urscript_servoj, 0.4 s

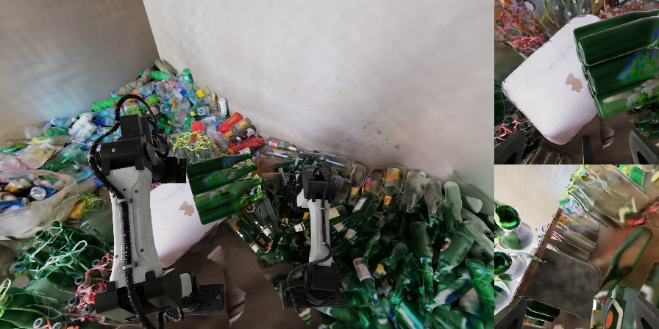R joints -8 160 74 71 -74 43, 476 -102 -52, 39 92 -7, 46 -26 -85, 93. L joints 12 77 99 -83 5 11, 278 244 324, 48 1 -87, 0 -100 -1, 94. Camera -110 31 827, 64 -4 -77, -5 -100 1
servoj([-0.1386, 2.7997, 1.2927, 1.2370, -1.2976, 0.7566]) # right
rq_move(2) # right
servoj([0.2059, 1.3414, 1.7214, -1.4494, 0.0877, 0.1910]) # left
rq_move(0) # left

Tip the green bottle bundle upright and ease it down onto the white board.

servoj([-0.1274, 2.8063, 1.3179, 1.2857, -1.3653, 0.8111]) # right
rq_move(0) # right
